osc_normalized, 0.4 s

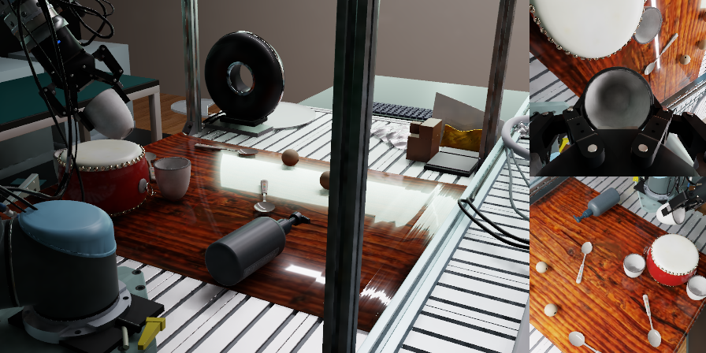R 274 173 210, 26 -50 -82, 84 -30 45, 76. Camera -516 -587 507, 81 45 -37, 49 -87 0

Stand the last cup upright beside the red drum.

[-0.235, -0.081, -0.004, 0.100, -0.047, -0.095, 0.21]
